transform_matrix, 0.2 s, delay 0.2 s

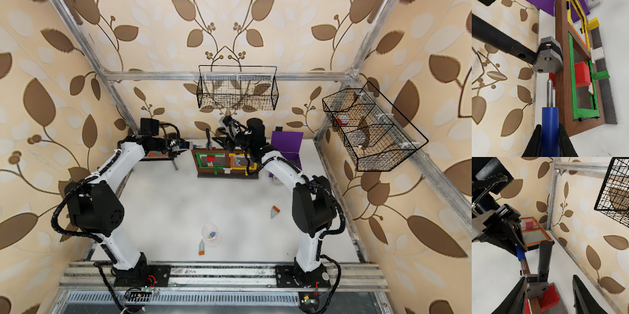R 478 27 295, 43 89 -12, 90 -41 12, 46. L 474 159 227, 42 -73 -54, -77 2 -63, 15. Camera -55 -54 801, 63 0 -78, 0 -100 0
right matrix: -0.060 0.901 0.429 0.478 0.165 -0.415 0.895 0.027 0.984 0.124 -0.124 0.295; gripper: 0.046
left matrix: -0.475 -0.775 0.417 0.474 -0.681 0.022 -0.732 0.159 0.558 -0.632 -0.538 0.227; gripper: 0.015

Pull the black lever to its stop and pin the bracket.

right matrix: -0.058 0.902 0.429 0.478 0.166 -0.415 0.895 0.027 0.984 0.123 -0.125 0.295
left matrix: -0.502 -0.768 0.398 0.472 -0.657 0.039 -0.753 0.174 0.563 -0.639 -0.524 0.236; gripper: 0.000
